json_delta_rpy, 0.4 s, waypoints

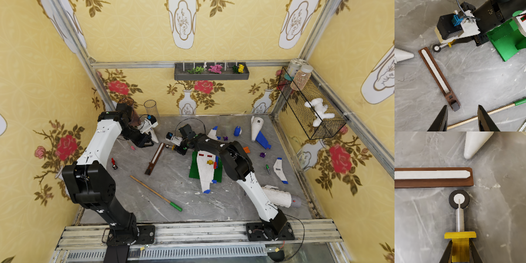R 450 136 25, 28 61 -74, 93 -35 6, 18. L 359 243 212, 21 -43 -88, -72 -67 16, 34. Camera -109 17 849, 64 -1 -77, -2 -100 0

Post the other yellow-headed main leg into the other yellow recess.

{"right": {"position": {"x": -3.4, "y": 23.0, "z": 47.3}, "rotation": {"roll": 4.9, "pitch": -15.5, "yaw": 13.2}, "grip": 0.05}, "left": {"position": {"x": -3.4, "y": -0.6, "z": -2.3}, "rotation": {"roll": -2.0, "pitch": 1.2, "yaw": -0.3}, "grip": 0.37}}
